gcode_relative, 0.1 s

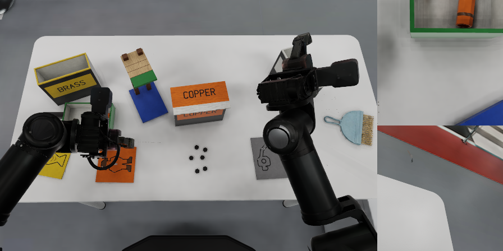R 588 -330 219, 65 -58 -50, -73 -29 -62, 94. L 409 224 9, 21 -1 -98, -1 -100 1, 55. Camera 145 8 848, 37 -1 -93, 0 -100 1

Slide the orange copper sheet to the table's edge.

T1 G91 G1 X0.0 Y0.0 Z0.0 A0.0 B0.0 C0.0 S93.6
T2 G91 G1 X-7.4 Y0.3 Z1.9 A0.0 B0.0 C0.0 S54.8
